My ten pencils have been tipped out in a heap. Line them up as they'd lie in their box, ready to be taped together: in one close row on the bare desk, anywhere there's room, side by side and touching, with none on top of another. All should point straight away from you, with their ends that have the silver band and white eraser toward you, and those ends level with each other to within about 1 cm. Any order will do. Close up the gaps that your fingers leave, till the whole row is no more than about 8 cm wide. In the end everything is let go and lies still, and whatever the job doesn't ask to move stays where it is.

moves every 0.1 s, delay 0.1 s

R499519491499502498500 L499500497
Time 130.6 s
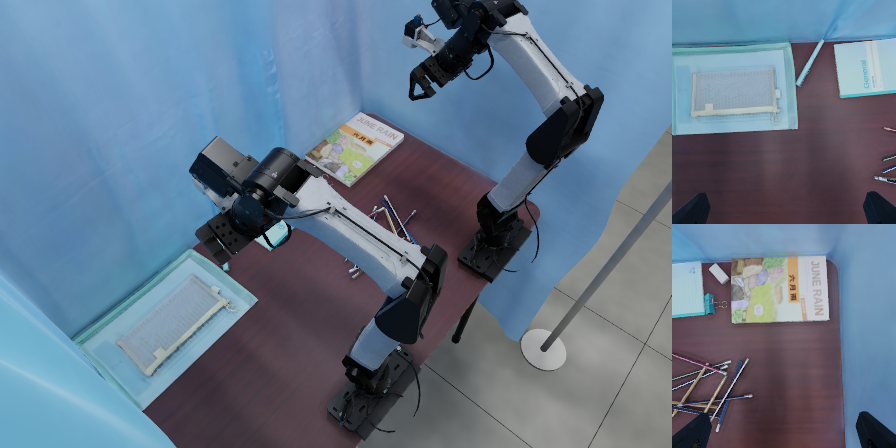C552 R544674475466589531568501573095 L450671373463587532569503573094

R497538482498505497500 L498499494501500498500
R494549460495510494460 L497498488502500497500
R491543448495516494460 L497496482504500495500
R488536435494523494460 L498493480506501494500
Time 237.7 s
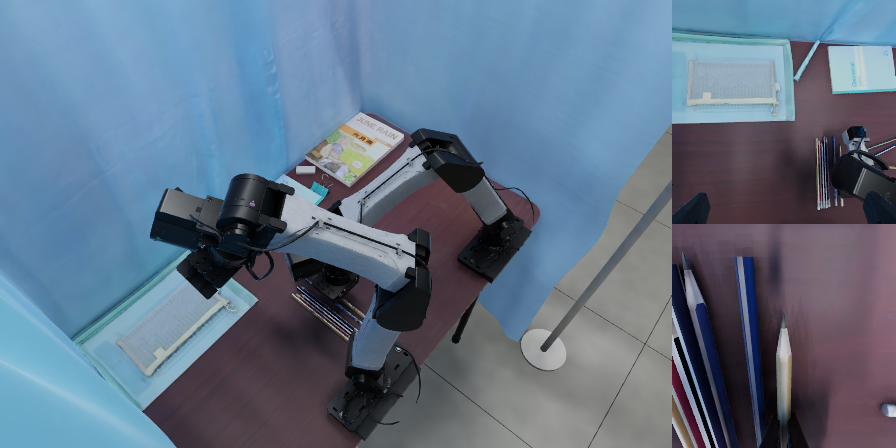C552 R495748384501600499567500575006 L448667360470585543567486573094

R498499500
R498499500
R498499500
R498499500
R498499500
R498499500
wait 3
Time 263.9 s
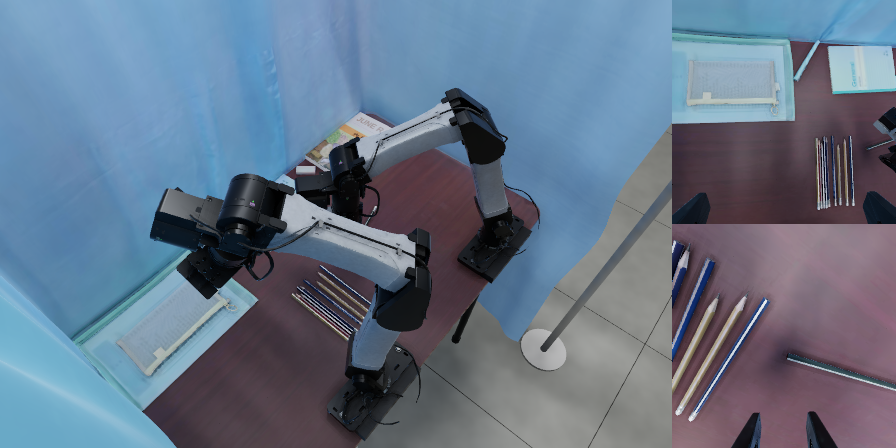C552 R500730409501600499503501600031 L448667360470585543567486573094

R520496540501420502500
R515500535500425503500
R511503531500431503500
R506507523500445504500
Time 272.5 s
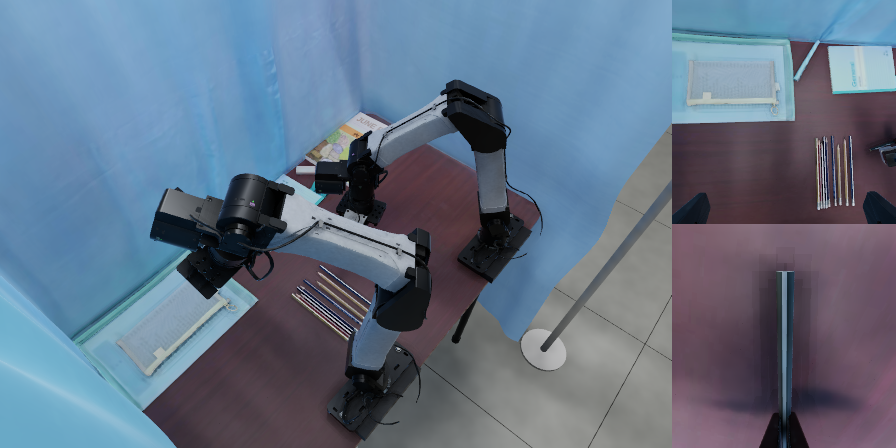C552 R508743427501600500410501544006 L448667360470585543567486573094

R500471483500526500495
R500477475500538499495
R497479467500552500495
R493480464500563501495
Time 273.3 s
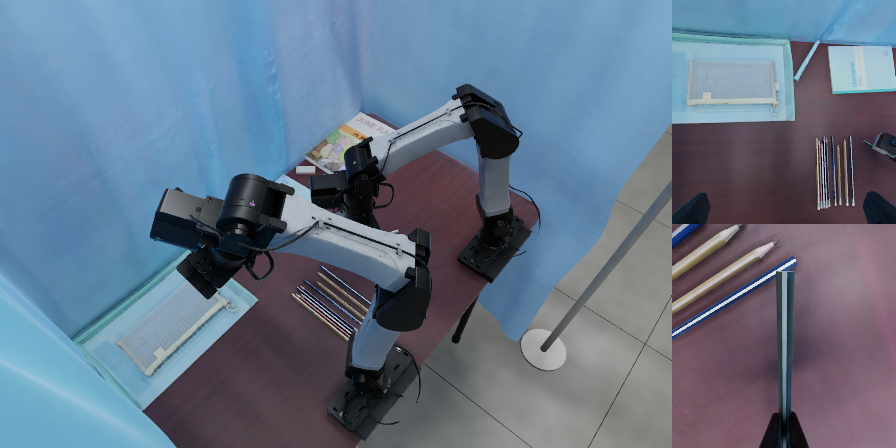C552 R506733409500600500476500597006 L448667360470585543567486573094

R491508464499574500495
R488510468500569501495
R486515475500555503495
R485518481500542504495
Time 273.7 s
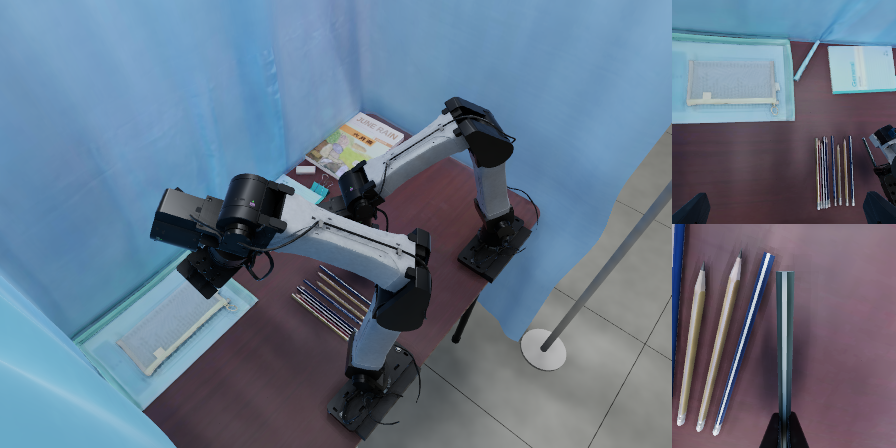C552 R506739397504600500547498588006 L448667360470585543567486573094

R487519489500527505495
R490521494500516504495
R493519496500509503495
R492516496500504503495
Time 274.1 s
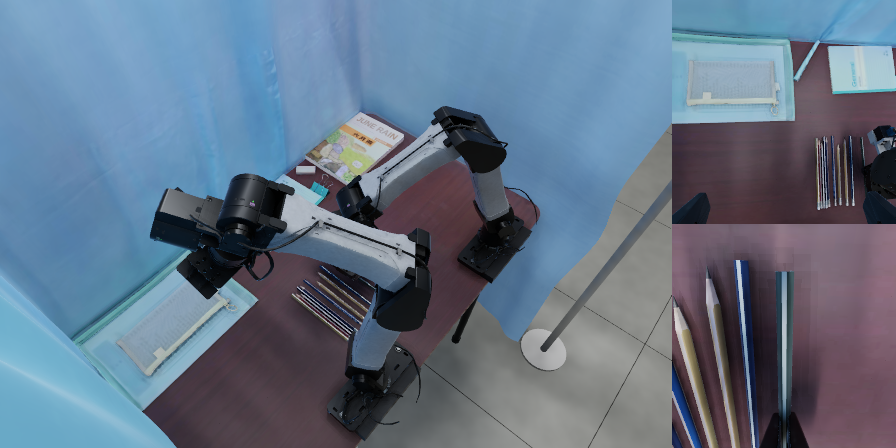C552 R504744395502600499565499576006 L448667360470585543567486573094

R492512496500502503495
R493510497
R495504497
R496500497
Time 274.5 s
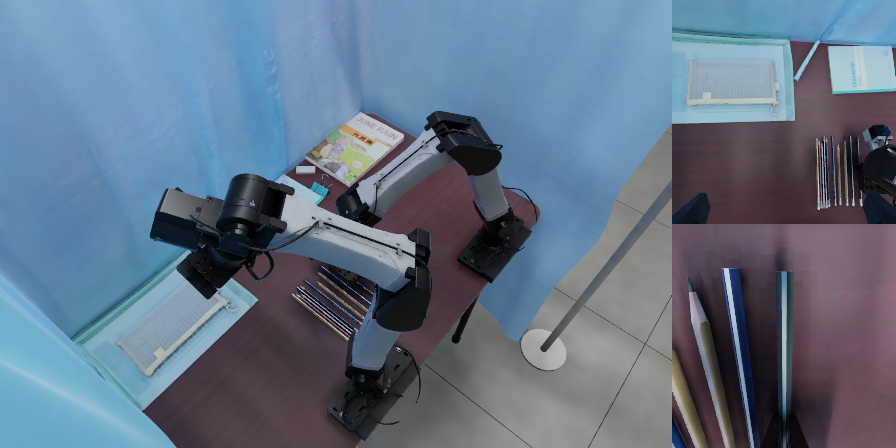C552 R504748395501600499567500575006 L448667360470585543567486573094

R497498498
R497498498
R497498498
R497498498
R497498498
R497498498
R497498498
R497498498
R497498499
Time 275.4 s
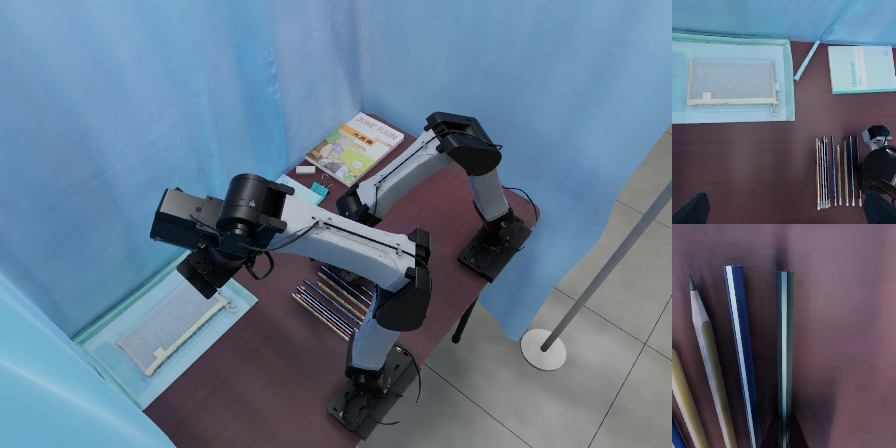C552 R504748394501600499567500575006 L448667360470585543567486573094

R497498500
R496498500
R496498500
R496498501
R496498501
R496498500
R496498500
R496498500
R496498501
R496498501
R497498500
R497498500
R497498501
R497498501
R497498501
R497499500
R497498501500500501514
R497498501500500501505
R497498501
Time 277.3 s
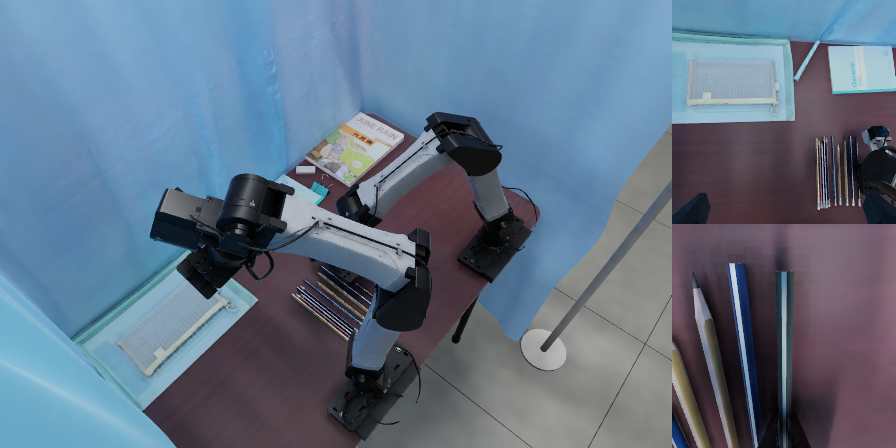C552 R503748394501600499567500575011 L448667360470585543567486573094

R497498501
R497498501
R497499501
R497499501
R498489501
R499479501
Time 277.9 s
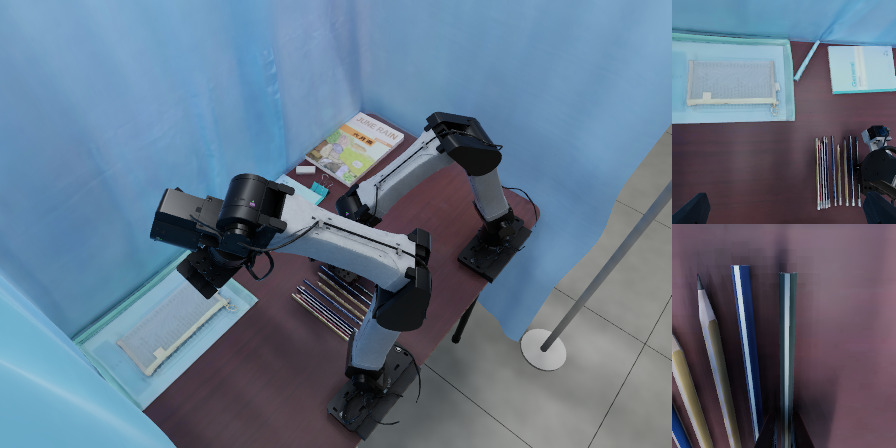C552 R503748394500600499567501575011 L448667360470585543567486573094

R500470501
R502465502
R506468503501493500500
R508474503501487500500
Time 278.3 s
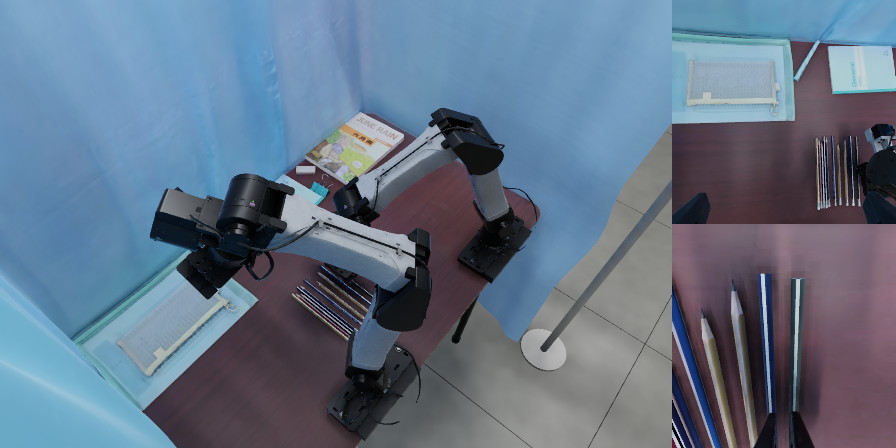C552 R501741393499600498566502575011 L448667360470585543567486573094

R512482504501471499540
R513486504501458499540
R514489503501443500540
R516491503501432500525
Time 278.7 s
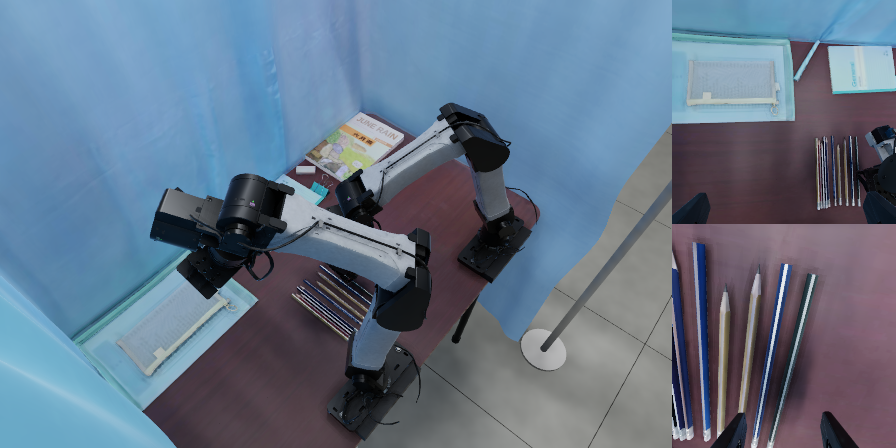C552 R503737394499600499539501592059 L448667360470585543567486573094

R518497504501426500516
R519501504501422500500
R517505503501426500500
R513507501500430501500
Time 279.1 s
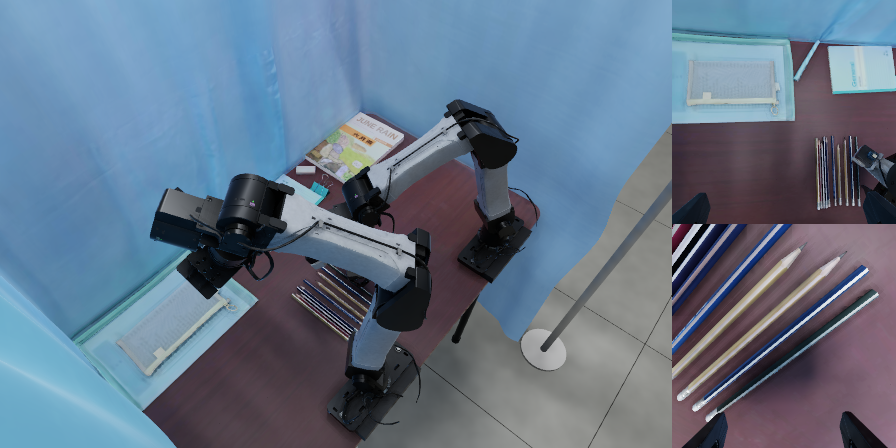C552 R507738395501600500480501598074 L448667360470585543567486573094

R508510499499444502500
R506513499499456502500
R503515499498471502500
R501517498498482502500
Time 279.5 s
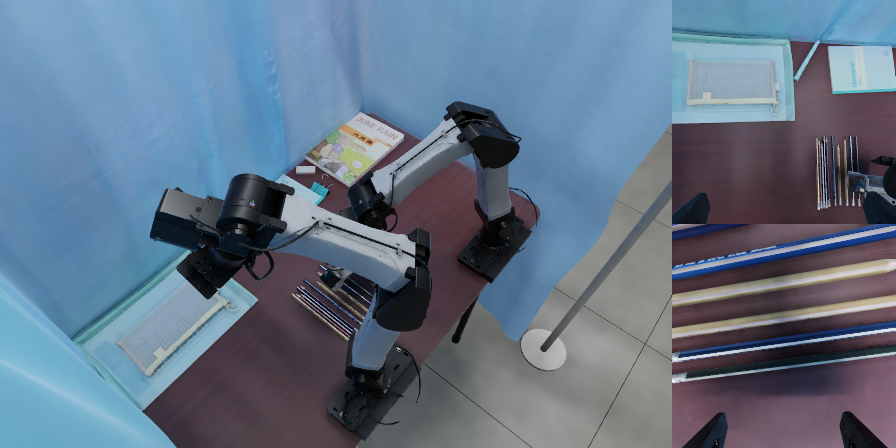C552 R510742396502600501432501573074 L448667360470585543567486573094

R500516498498490502500
R501517498499494501500
R502517499499497499500
R504517499
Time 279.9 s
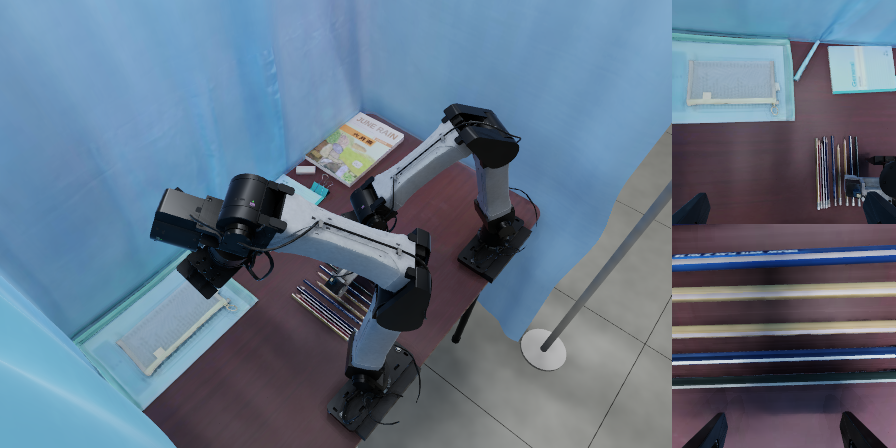C552 R509745396499600500427499568074 L448667360470585543567486573094

R505514499
R506511499
R506508499
R506507499
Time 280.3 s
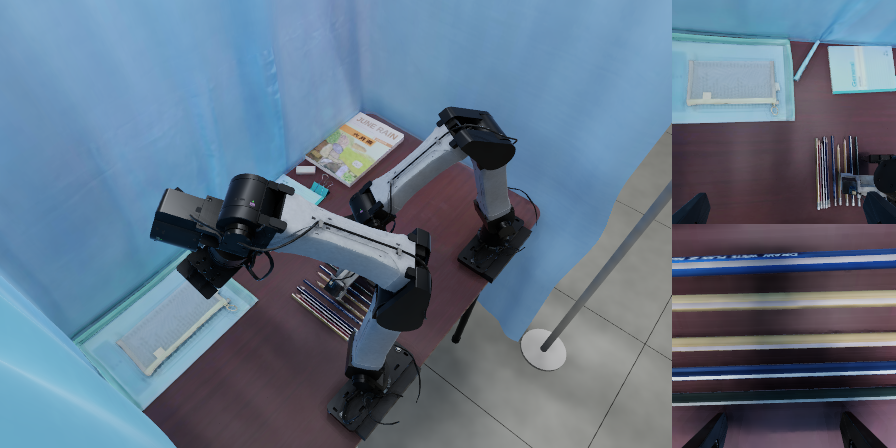C552 R508748396498600500427498568074 L448667360470585543567486573094

R507507500499498498500
R507507500500498498500
R508507500500498497500
R507506500500498497500
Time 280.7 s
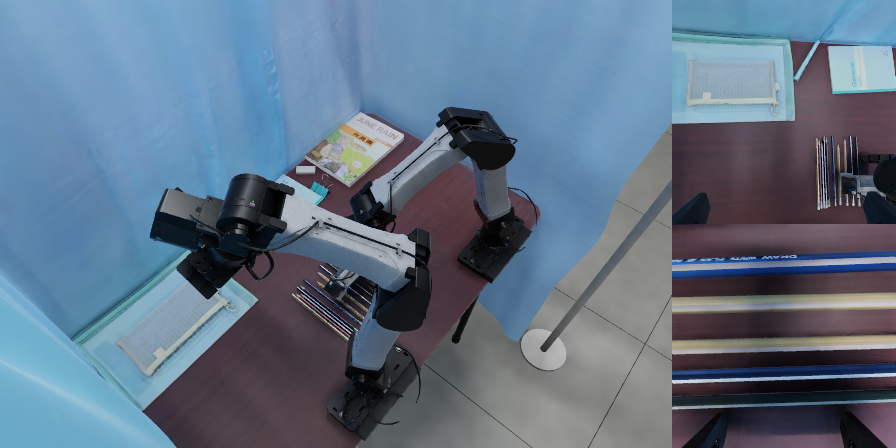C552 R508748396498600500427498568074 L448667360470585543567486573094

R507506499499498497500
R507506499499498497500
R507506499499498497500
R507506499499498497500
R507506499499498497500
R507505499499499497500
R507505499
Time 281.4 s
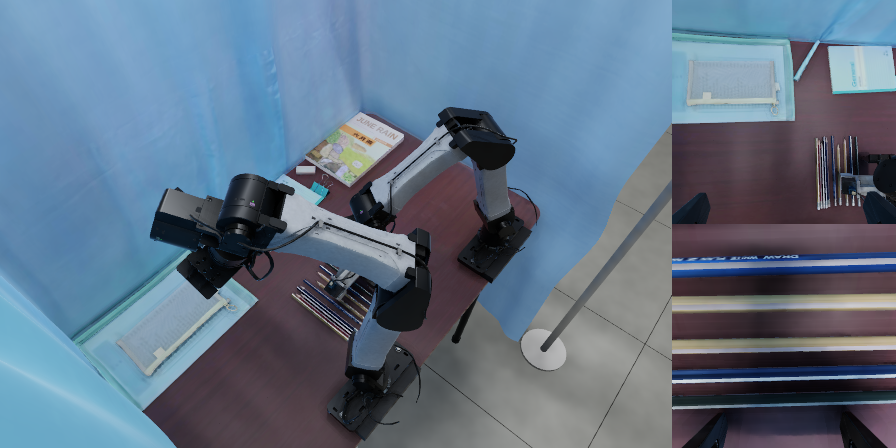C552 R508748396498600500426498567074 L448667360470585543567486573094

R507505500
R507505500
R507505500
R507505500
R507505500
R506504498
R504503496
R501502493
R498502490
R493502485
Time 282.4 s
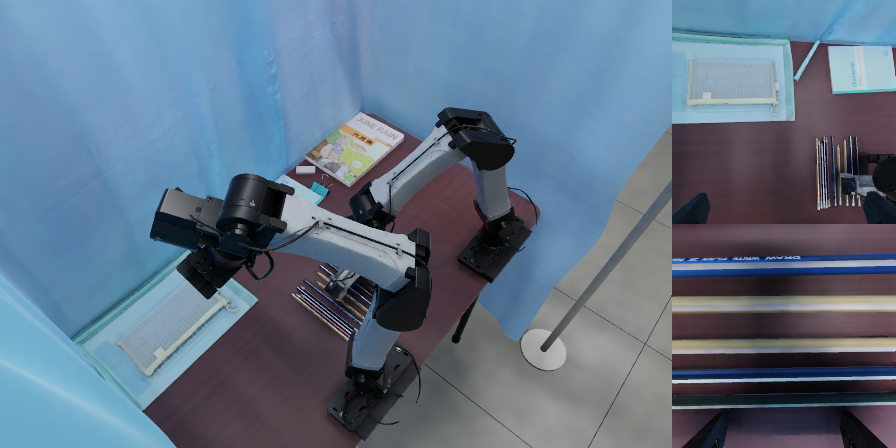C552 R508748395499600500425499567074 L448667360470585543567486573094

R490502481
R487502480
R485501480
R483501480
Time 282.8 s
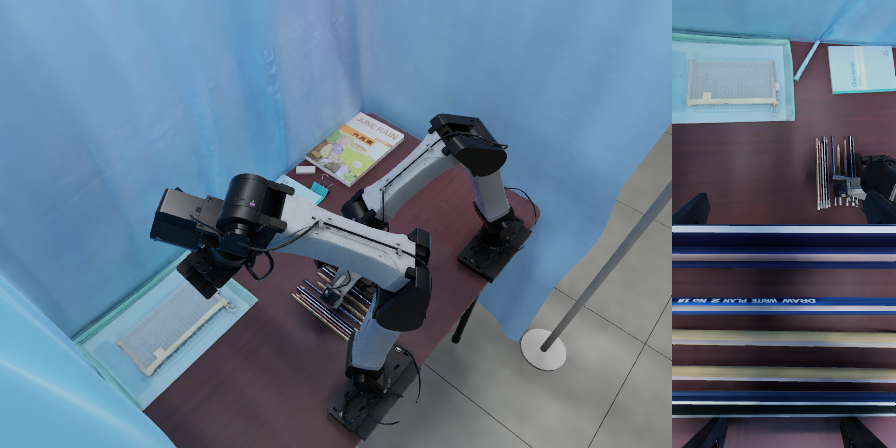C552 R506748391502600501424501565074 L448667360470585543567486573094

R483501480
R484501481
R485501483
R488500485
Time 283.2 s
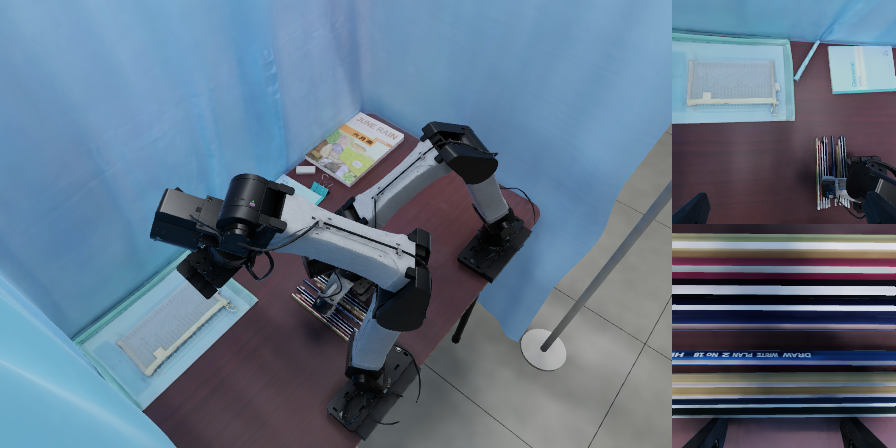C552 R502748386502600501424501565074 L448667360470585543567486573094

R489499487
R492499491
R494499493
R495499494
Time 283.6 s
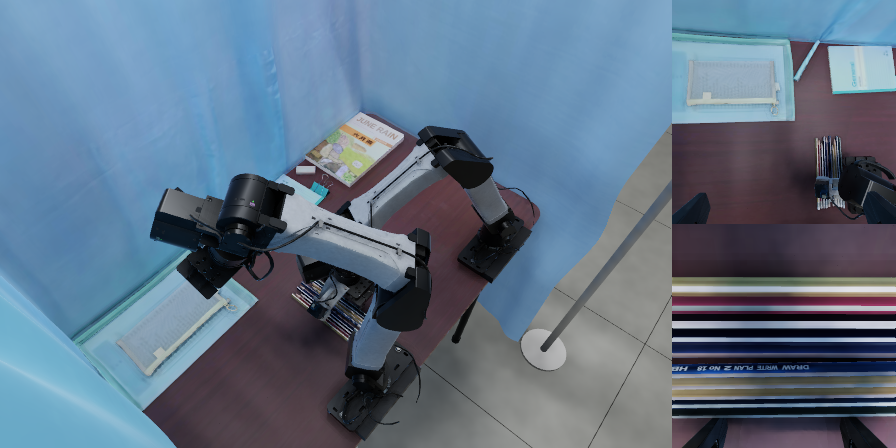C552 R500748385502600501425501566074 L448667360470585543567486573094

R495499494
R495499494
R495499494
R495499494
R495499495
R496499496
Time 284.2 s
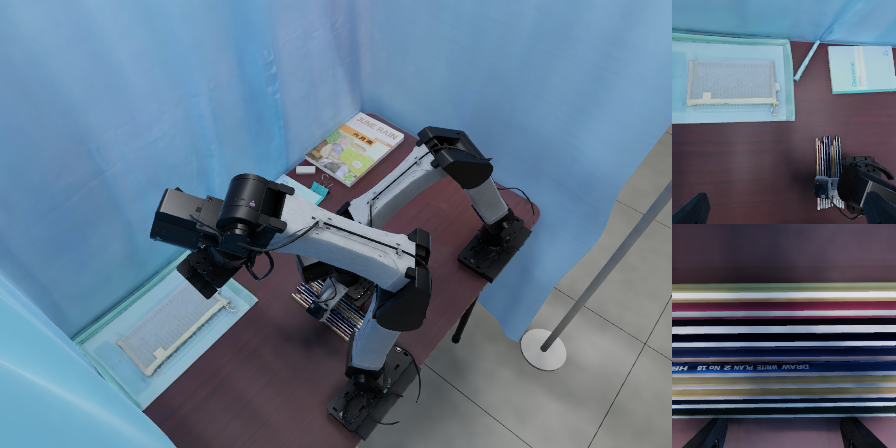C552 R500748384502600501425501567074 L448667360470585543567486573094

R497499498
R498499498
R498499499
R498499499
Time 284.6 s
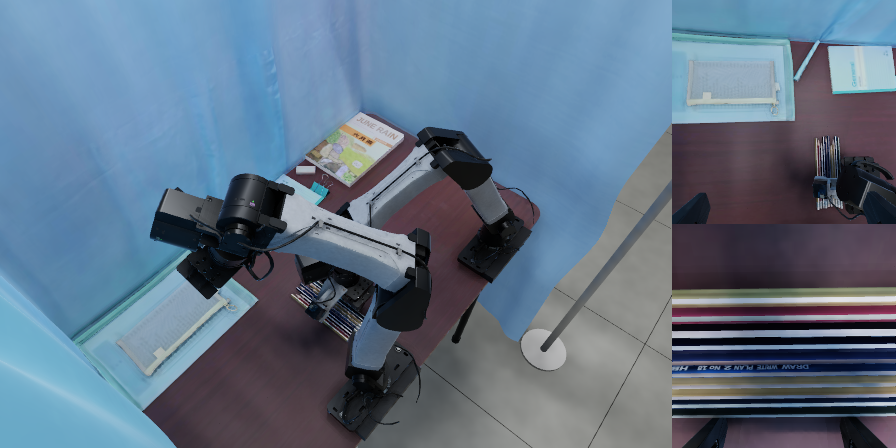C552 R499748383501600500426501567074 L448667360470585543567486573094

R498499499
R498499499
R498499499
R499499499
R499499499
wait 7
R501496501
R502493503
R504480504
R505468506
R504454506500500501520
R503443507501500502520
R504449508501500501511
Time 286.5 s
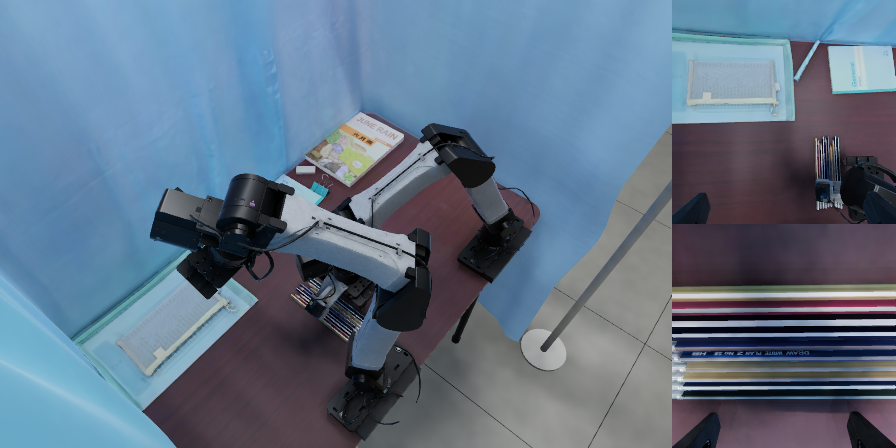C552 R499743383501600499426501567088 L448667360470585543567486573094

R508460510
R511476511503500498500
R511484511503500498500
R508487510
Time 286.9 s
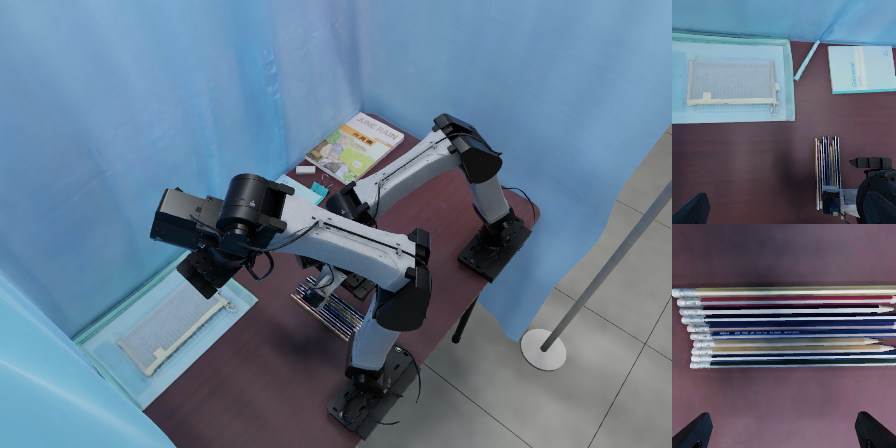C552 R499734382500600498426501567093 L448667360470585543567486573094

R506486509
R506486509
R505486509
R505486509
R505486509
R505486509
R505487509
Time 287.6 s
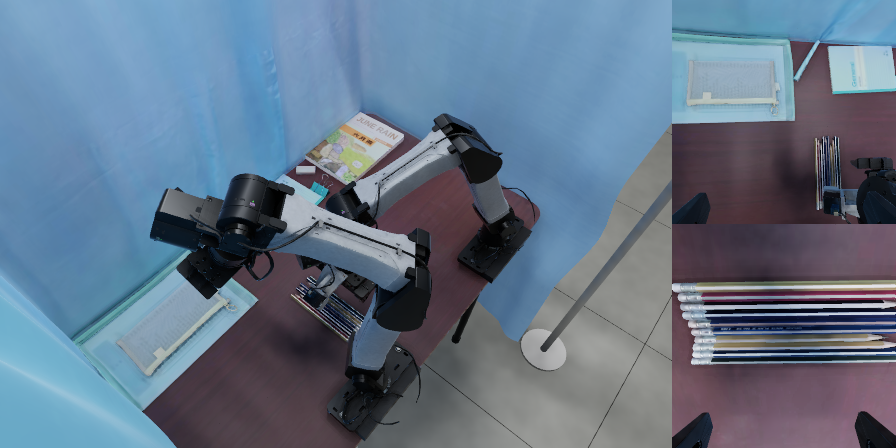C552 R499734383501600498426502567093 L448667360470585543567486573094

R504488508
R503494506
R502499506
R502499505
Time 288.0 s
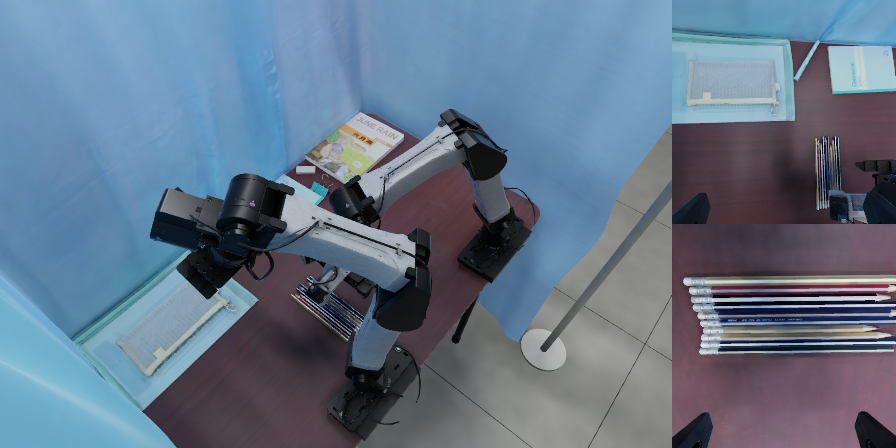C552 R500731383499600498425501567093 L448667360470585543567486573094

R501499505
R501500505
R501500505
R501499505
R501499505
R501500505
R501499505
R501499505
R501500505
R501499505
R501499505
R501500505
R501499505
R501499505
R501499505
R501499505
R501499505
R501500505
R500500504
R500500503
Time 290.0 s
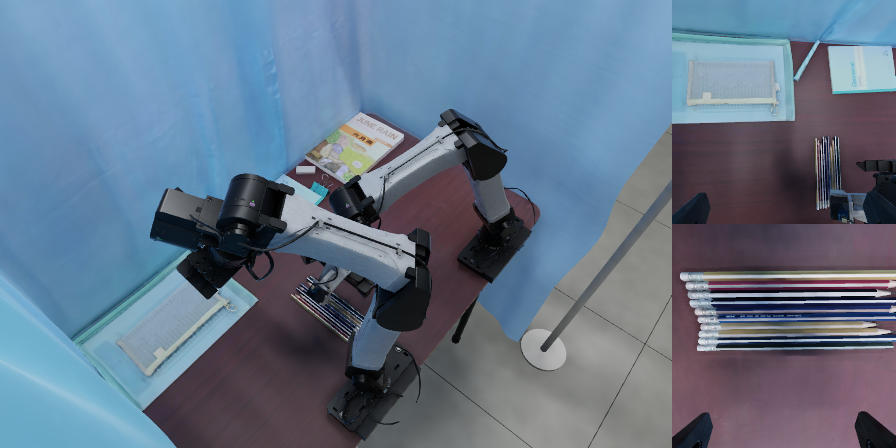C552 R500731384500600499425500567093 L448667360470585543567486573094

R500499502
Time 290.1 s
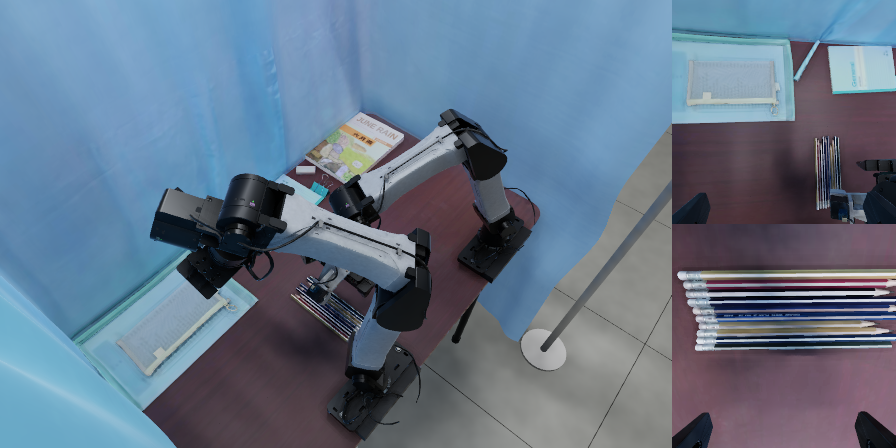C552 R500731384500600499425500566093 L448667360470585543567486573094

done
